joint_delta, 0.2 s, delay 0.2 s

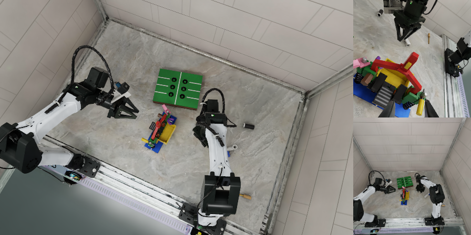R joints 21 110 84 -68 -5 46, 312 -173 81, -11 4 -99, 44 90 -1, 27. L joints -5 85 56 -35 69 33, 277 115 209, 4 -94 -33, -86 -20 47, 31. Camera 128 -128 1012, 24 10 -97, 40 -92 0

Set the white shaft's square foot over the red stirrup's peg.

R359412356628549549506 L505499512478513501499
